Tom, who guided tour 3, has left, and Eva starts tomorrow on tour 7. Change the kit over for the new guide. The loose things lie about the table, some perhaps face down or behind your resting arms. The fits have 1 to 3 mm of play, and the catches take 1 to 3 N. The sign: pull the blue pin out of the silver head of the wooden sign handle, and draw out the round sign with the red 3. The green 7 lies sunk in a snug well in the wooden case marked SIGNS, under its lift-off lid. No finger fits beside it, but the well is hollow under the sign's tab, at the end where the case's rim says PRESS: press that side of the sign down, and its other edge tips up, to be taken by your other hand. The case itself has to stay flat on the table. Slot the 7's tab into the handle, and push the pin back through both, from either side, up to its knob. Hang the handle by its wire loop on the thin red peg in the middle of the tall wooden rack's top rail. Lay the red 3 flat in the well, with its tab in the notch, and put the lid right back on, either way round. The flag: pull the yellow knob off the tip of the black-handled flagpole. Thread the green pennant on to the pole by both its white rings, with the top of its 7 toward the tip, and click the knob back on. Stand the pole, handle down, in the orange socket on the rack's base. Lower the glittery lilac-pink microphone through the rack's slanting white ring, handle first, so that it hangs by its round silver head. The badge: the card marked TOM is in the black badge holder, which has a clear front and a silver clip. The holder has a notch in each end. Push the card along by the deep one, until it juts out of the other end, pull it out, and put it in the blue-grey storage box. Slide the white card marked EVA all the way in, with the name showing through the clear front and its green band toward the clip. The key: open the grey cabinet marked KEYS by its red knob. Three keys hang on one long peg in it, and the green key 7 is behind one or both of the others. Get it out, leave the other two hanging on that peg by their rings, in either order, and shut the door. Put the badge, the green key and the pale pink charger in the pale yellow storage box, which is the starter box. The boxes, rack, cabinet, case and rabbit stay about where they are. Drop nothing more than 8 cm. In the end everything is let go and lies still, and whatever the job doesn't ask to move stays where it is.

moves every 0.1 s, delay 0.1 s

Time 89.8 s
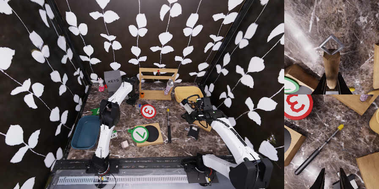C550 R573678353464582545579501561024 L487700386509600498529499596020

L510537520505493492490
L509534513505498494490
L506525506502499496490
L503518501500499497490
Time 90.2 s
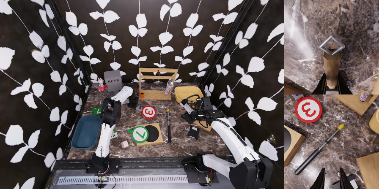C550 R573678353464582545579501561024 L488714387511599498525499597020

L503508501
L502502499500499497490
L502499500
L503499500
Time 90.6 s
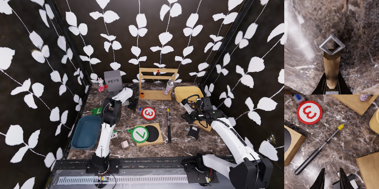C550 R573678353464582545579501561024 L488716387513599497524500597020

L502499500
L502499501
L502499501
L502499500
L502499500
L502499501
L501497501
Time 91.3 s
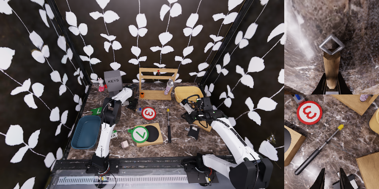C550 R573678353464582545579501561024 L488716387515599496523500597020

L501497501
L501497501
L501497501
L501497501
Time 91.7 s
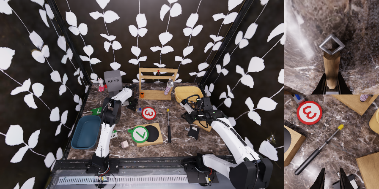C550 R573678353464582545579501561024 L488716387515599496523500597020

L501497501
L501497501
L501497502
L501497501
L500497501
L500498501
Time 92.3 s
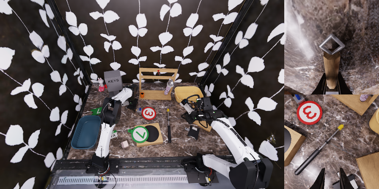C550 R573678353464582545579501561024 L488716387514599497523500597020

L500498501
L500498501
L500498501
L500498501
L500498501
L500498501
R472488530517499507519 L500498501
R444475559533497515519
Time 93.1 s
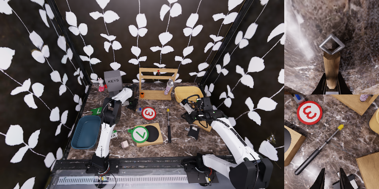C550 R572677354464580547579500561032 L488716387514599497523500597020

R424485561533495520511 L500498501
R422496551525496522500 L500498501
R426502541519497521500
R428501536518497521500
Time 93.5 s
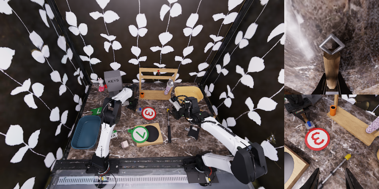C550 R547680368446561558573498569043 L488716387514599497523500597020

R430503533517497520500
R431506530516496519500
R432509528516495517500
R433510526516495516500
